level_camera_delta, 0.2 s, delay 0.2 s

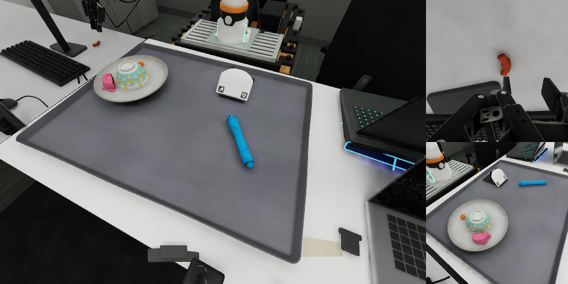R -529 360 869, -21 93 -30, 80 -1 -60, 42. Camera 421, 1 83 56, 100 -2 0

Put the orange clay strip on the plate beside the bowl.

R479505504502505499499
